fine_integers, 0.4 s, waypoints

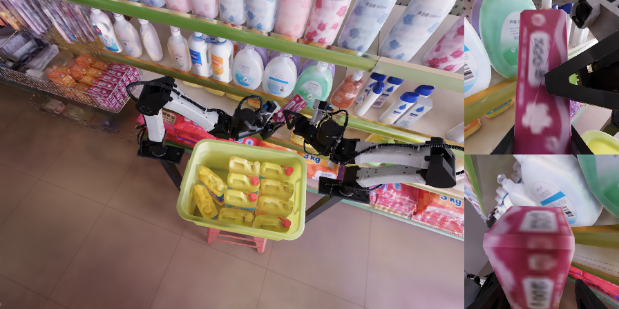R 155 -118 398, 71 70 -9, 44 -54 -72, 72. L 140 -79 372, 61 -78 -17, -79 -62 2, 43. Camera -407 -17 1077, 45 10 -89, 22 -98 0
15549,-11835,39842,-18001,192,-11591,7158,13994,-7903,37178,18436,-8760,15372,4306

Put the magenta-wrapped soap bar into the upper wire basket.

12148,-15880,39929,-18213,329,-11882,7244,14629,-5754,37862,18459,-8042,16123,0
